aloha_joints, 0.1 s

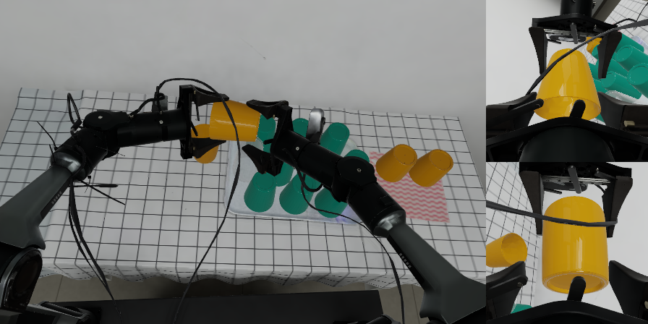R joints 24 82 -58 91 25 9, 369 -36 281, 61 73 -32, 47 0 88, 95. L joints -18 93 -68 -90 52 -15, 378 30 287, 38 -89 -24, -54 0 -84, 83. Camera 5 10 838, 45 -5 -89, 4 -100 8
[-0.323, 1.625, -1.179, -1.571, 0.901, -0.258, 0.83, 0.420, 1.429, -1.020, 1.594, 0.438, 0.157, 0.95]

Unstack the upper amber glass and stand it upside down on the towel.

[-0.323, 1.628, -1.181, -1.569, 0.902, -0.259, 0.42, 0.436, 1.434, -1.040, 1.622, 0.416, 0.139, 0.54]
